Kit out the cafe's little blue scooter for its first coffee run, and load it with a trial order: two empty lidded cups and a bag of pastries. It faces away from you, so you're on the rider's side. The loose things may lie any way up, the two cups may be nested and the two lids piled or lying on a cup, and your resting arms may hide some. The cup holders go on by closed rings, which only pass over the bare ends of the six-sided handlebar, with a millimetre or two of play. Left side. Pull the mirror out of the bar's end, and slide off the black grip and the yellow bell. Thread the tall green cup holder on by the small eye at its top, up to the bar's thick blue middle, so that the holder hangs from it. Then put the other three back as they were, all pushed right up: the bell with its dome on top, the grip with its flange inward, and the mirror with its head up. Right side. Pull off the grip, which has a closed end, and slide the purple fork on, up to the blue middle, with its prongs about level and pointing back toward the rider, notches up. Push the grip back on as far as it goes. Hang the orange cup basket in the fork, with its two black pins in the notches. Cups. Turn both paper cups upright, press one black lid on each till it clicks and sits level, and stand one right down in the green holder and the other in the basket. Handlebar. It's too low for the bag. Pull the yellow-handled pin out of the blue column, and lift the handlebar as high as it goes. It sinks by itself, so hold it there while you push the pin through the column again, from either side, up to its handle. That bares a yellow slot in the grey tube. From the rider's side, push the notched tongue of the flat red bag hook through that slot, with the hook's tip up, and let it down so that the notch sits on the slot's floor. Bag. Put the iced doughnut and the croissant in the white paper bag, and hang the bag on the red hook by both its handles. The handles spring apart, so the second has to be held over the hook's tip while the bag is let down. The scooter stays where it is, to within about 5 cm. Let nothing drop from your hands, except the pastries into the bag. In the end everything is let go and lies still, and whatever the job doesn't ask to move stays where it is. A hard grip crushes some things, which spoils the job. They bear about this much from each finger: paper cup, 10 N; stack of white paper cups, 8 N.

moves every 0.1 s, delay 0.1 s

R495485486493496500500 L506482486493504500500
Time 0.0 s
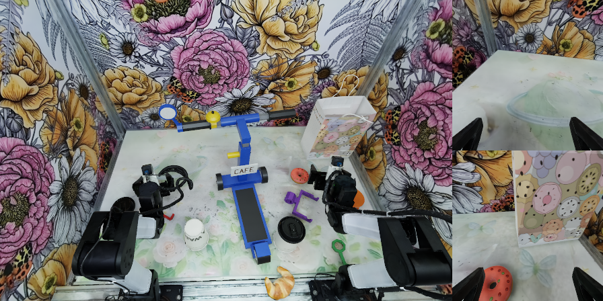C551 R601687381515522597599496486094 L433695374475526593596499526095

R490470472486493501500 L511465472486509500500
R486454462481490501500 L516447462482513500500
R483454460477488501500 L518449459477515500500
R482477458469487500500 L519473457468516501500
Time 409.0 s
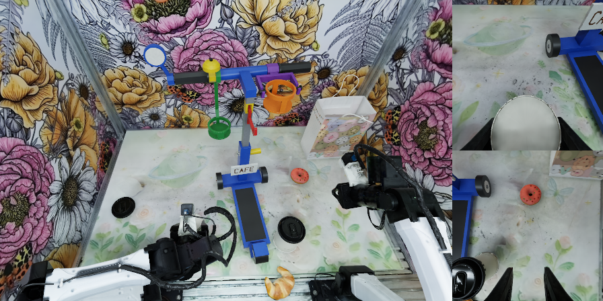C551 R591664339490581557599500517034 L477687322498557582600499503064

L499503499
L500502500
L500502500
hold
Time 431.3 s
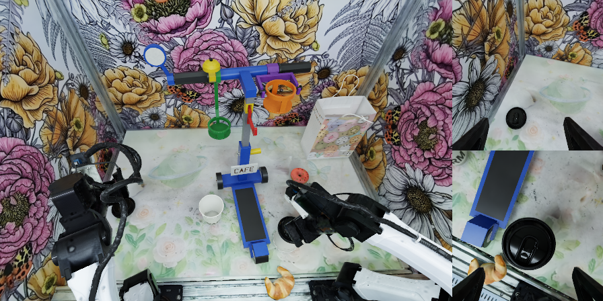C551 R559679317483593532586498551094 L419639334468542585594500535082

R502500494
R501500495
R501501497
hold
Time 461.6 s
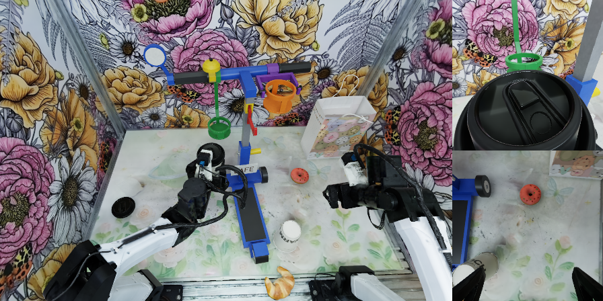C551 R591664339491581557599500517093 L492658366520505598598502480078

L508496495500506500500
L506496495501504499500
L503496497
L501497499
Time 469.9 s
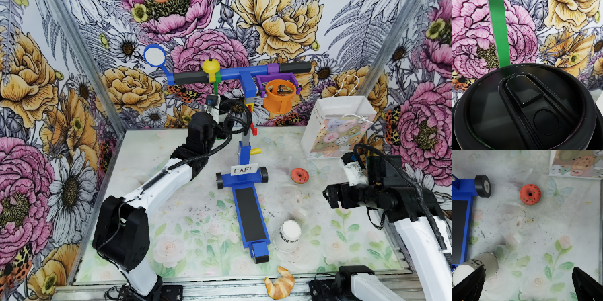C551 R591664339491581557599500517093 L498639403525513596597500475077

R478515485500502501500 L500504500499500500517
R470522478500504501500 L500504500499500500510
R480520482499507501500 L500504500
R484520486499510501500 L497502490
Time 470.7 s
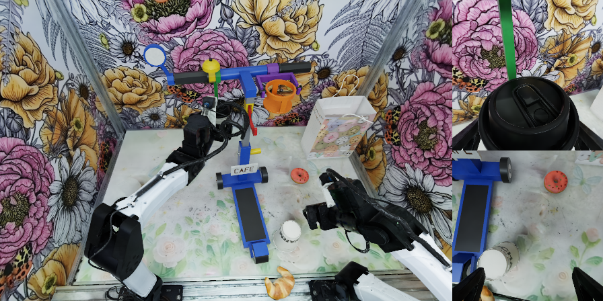C551 R572673326487582556598501521093 L495635396526510596597499474094

R488522485501515500495 L494510476497499502500
R481524481500512499500 L492514474496499502500
R489522486500513498500 L493512478497499502500
R494520489500514498500 L495511488497499502500
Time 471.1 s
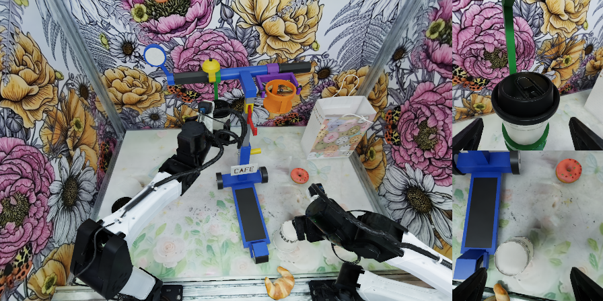C551 R564678320488582556599503517089 L494633388526509596596499474094

R497518490501513498500 L498514496496499502500
R497517490501510497500 L500518500495499502500
R499515491502509497500 L500519500495499502500
R502513494502508496500 L500518501496499502500
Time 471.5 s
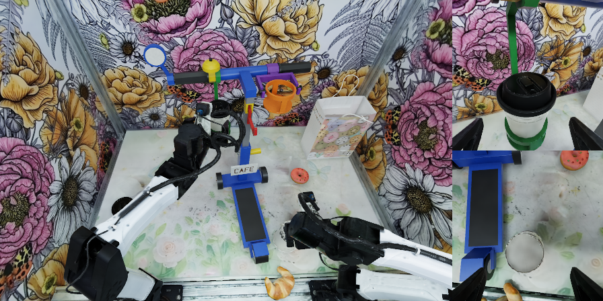C551 R560683317492582556600503509089 L493632387526508596596499474094

R504512495502506496500 L500518501496499502500
R506511496501506495500 L500515501496499502500
R506511496501505495500 L501511501497499501500
R505511496501504495500 L501507501
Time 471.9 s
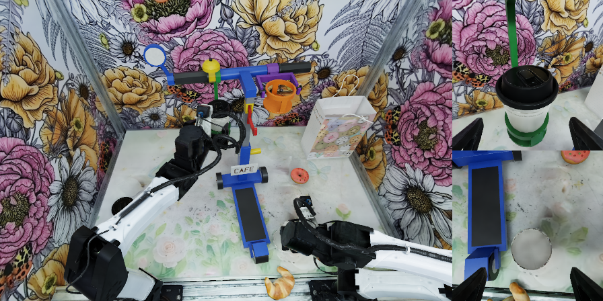C551 R557684315494582556600504506089 L493635387526511596597500474094

R505510496502503495500 L501505501
R506509497502503495500 L500505502
R508508499502502494500 L500503501
R510507500502502494500 L500503501
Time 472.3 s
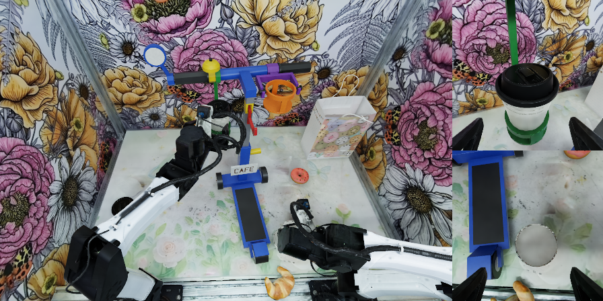C551 R556686314494583556600504504089 L493636387525512596597499475094

R510506501502502494500 L500502501
R510506501502501494500 L501502501
R510506501502501494500
R510505500501501495500
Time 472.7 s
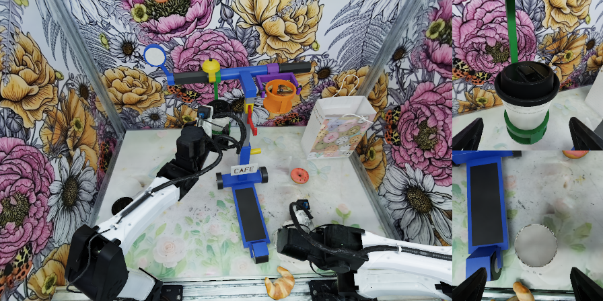C551 R557686314496582557600503503089 L493637387525513596597499475094

R507503500501501496500
R504501500
R502501500
hold
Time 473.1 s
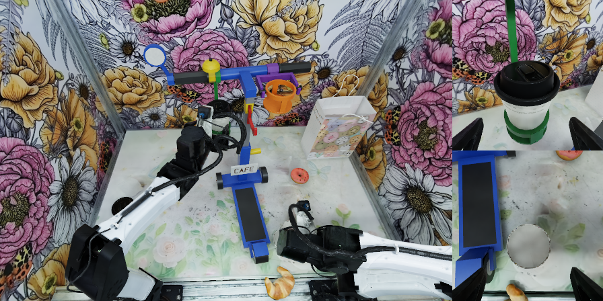C551 R558687314499582558600499503089 L493637387525513596597499475094

hold
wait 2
R499509506
R499517511
R498520514
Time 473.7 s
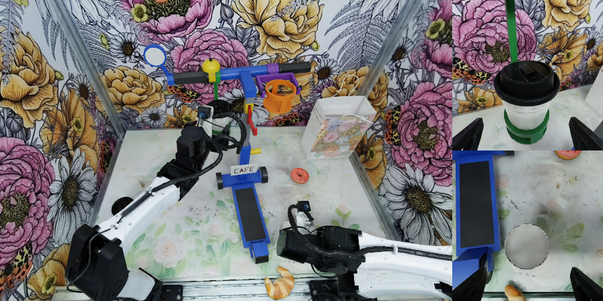C551 R560690315501582558600497501089 L493637387525513596597499475094

R493515512500498503500
R489510511500496504500
R488509509500496504500
R489509509499496504500
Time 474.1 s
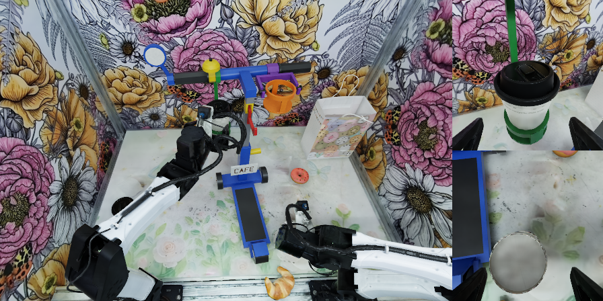C551 R561695318503581559600497500089 L493637387525513596597499475094

R490508507499497503500
R490508506498497503500
R490507506498497503500
R491508506498497503500
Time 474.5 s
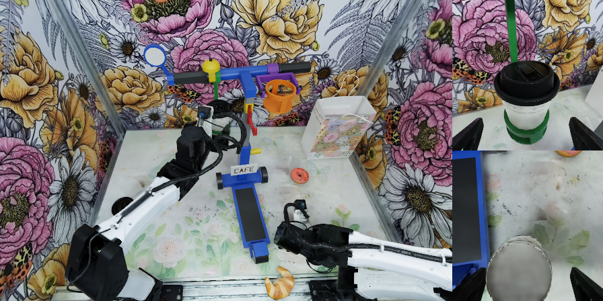C551 R560697320502581559600497501089 L493637387525513596597499475094

R491506505499497504500
R491504503499497504500
R491502502499497504500
R491500501499497503500
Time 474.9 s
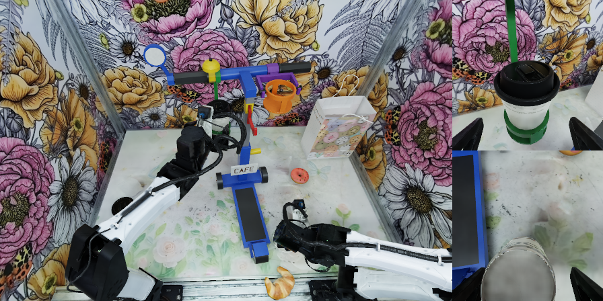C551 R560699321502581559600497501089 L493637387525513596597499475094

R492500501499498503500
R493500500499498503500
R494500500499498503500
R496500500
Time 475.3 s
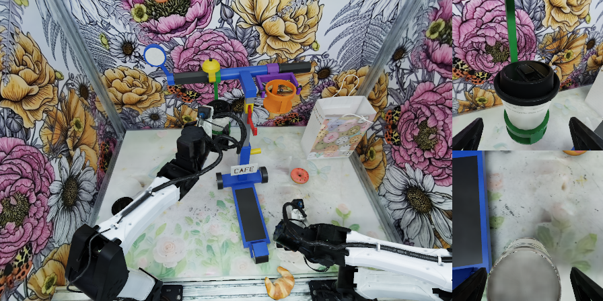C551 R559699321499581558600499503089 L493637387525513596597499475094

R497500500
hold
hold
hold
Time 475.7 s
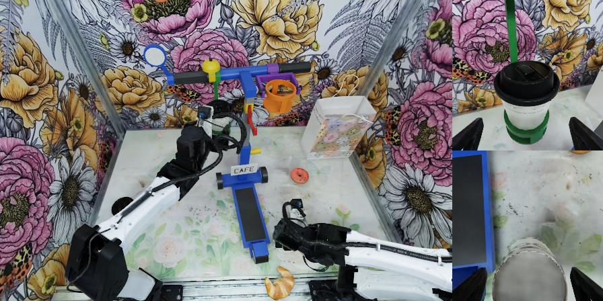C551 R558699321498582558600500504089 L493637387525513596597499475094

hold
R501500500500500500495
R501500500500500500495
R501500500500500500495
R501499500500500500495
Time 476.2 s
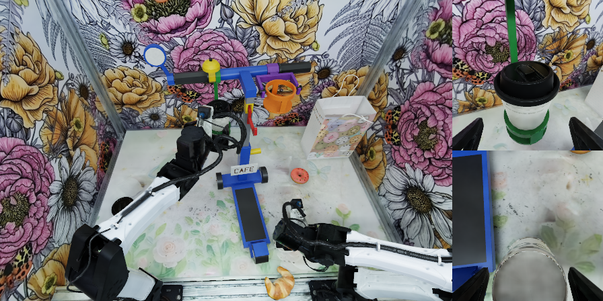C551 R558699321498582558600500504084 L493637387525513596597499475094

R500499500500500500495
R500500500500500500495
R500500500500500499495
R500500500500500499495
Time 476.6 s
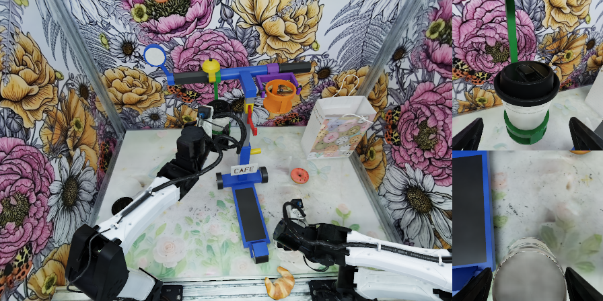C551 R558699321498582558600500504076 L493637387525513596597499475094

R500500500500500499495
R500500500500500499495
R500500500500500499495
R501500500500501499495
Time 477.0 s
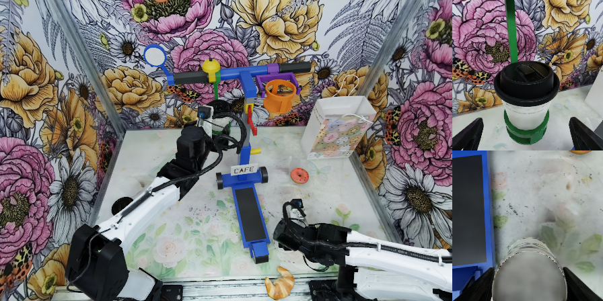C551 R558699321498582558600500504069 L493637387525513596597499475094

R501499500500501500495
R501499501500501500495
R500498501500501500495
hold
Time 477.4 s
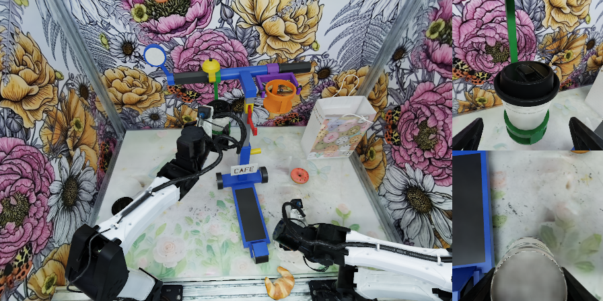C551 R558699321498582557600499504065 L493637387525513596597499475094

hold
R500498500500500500509
hold
hold
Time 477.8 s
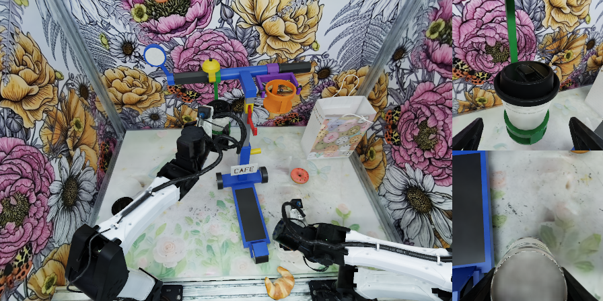C551 R558699321499582557600499504064 L493637387525513596597499475094

hold
hold
R499499501
R499491501
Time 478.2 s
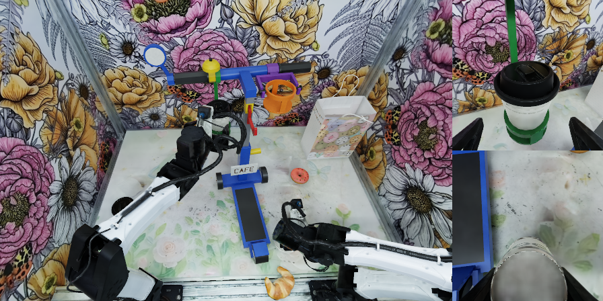C551 R558699321499582557600498504064 L493637387525513596597499475094

R499483501
R499473501
R501469500
R503479499
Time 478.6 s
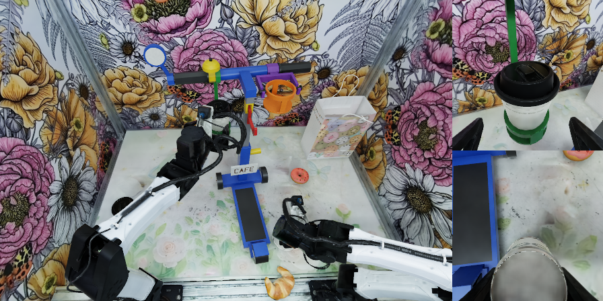C551 R557691322497581558600501504064 L493637387525513596597499475094

R506491498
R507502497
R505503498
R503502499
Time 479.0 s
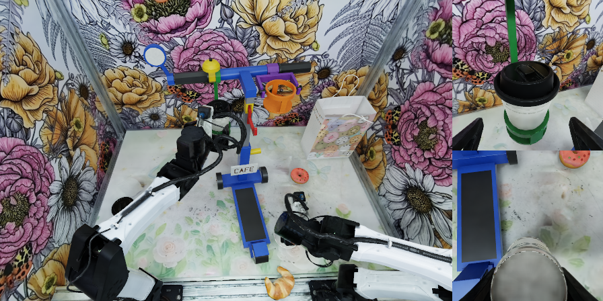C551 R557689322498582557600500504064 L493637387525513596597499475094

R503502499
R502502499
R502502499
R502502499
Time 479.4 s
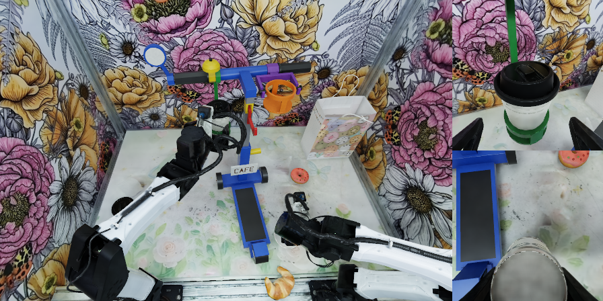C551 R557689322498582558600500504064 L493637387525513596597499475094

R502503499
R502503499
R501503500
hold
hold
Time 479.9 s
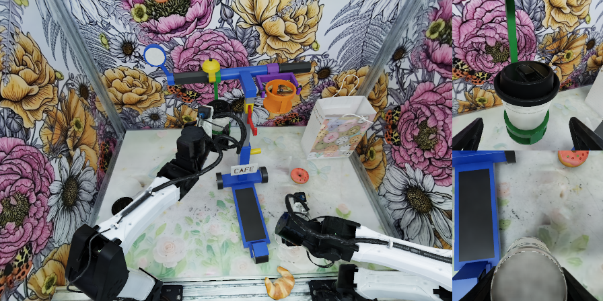C551 R558689321498582557600499504064 L493637387525513596597499475094

hold
L498504490496499494500
L497508481492498487500
L496512472488498481500
L494513469486497477500
